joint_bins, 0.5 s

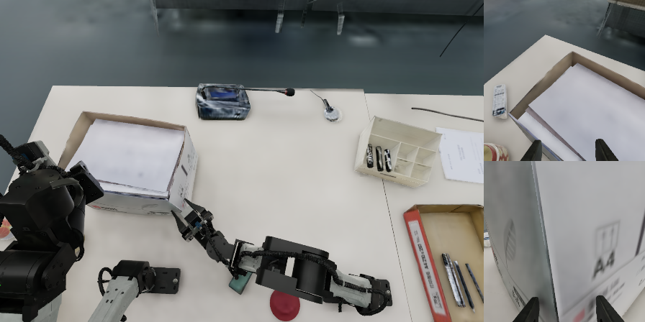R joints 77 136 62 76 29 2, 203 216 101, 67 74 3, 75 -67 -4, 47. L joints 0 45 70 -58 -28 -17, 218 390 354, 74 47 -48, 54 -84 0, 43. Camera 58 26 835, 38 2 -92, 5 -100 0

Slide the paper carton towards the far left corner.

127 131 135 124 128 126 125 128 128 128 128 128 128 117
